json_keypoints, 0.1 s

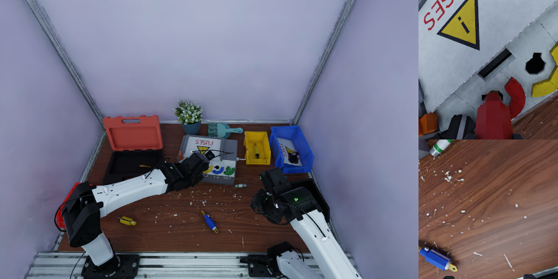R 156 -247 169, 31 11 -94, -51 -82 -26, 49. L 332 6 156, 70 -8 -71, -57 -65 -50, 26. Camera -117 -69 877, 64 1 -77, 0 -100 -1
{"right": {"points": [118.8, -260.4, 282.7, 173.5, -219.1, 178.4, 138.8, -275.5, 160.4]}, "left": {"points": [247.9, 15.9, 241.0, 319.3, -8.5, 145.0, 345.4, 21.2, 167.7]}}

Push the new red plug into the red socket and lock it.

{"right": {"points": [118.8, -260.4, 282.6, 173.8, -218.7, 178.4, 138.5, -275.9, 160.2]}, "left": {"points": [249.9, 14.1, 236.9, 324.6, -6.0, 143.5, 344.2, 16.3, 160.7]}}
